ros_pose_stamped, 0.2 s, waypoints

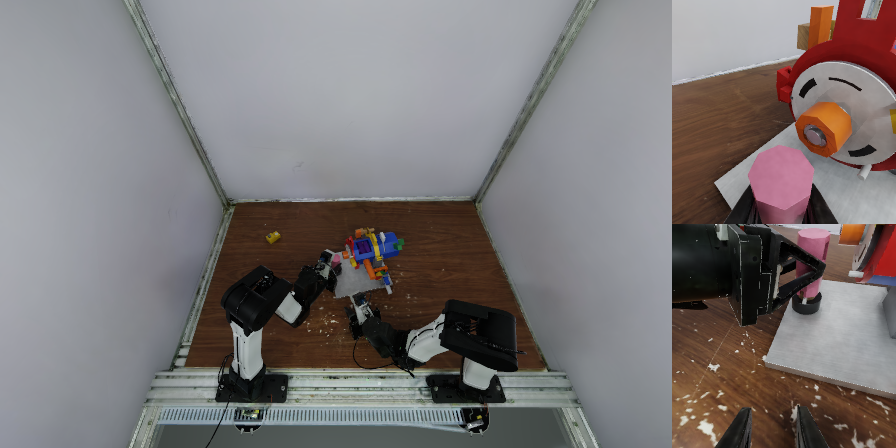R 222 14 54, 78 48 -40, 50 -86 -5, 32. L 376 70 77, 83 -51 -22, -53 -85 -1, 33. Camera -130 49 910, 64 2 -77, 0 -100 -2
right_pose: {position: {x: 0.2221, y: 0.0137, z: 0.0539}, orientation: {x: -0.811, y: -0.205, z: -0.524, w: 0.161}}
right_gripper: {position: 0.0315}
left_pose: {position: {x: 0.3757, y: 0.0702, z: 0.0773}, orientation: {x: 0.752, y: -0.217, z: 0.600, w: 0.166}}
left_gripper: {position: 0.0328}

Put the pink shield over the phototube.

right_pose: {position: {x: 0.2221, y: 0.0138, z: 0.0540}, orientation: {x: -0.811, y: -0.208, z: -0.522, w: 0.166}}
right_gripper: {position: 0.0307}
left_pose: {position: {x: 0.3757, y: 0.0722, z: 0.0693}, orientation: {x: 0.773, y: -0.179, z: 0.593, w: 0.134}}
left_gripper: {position: 0.0176}
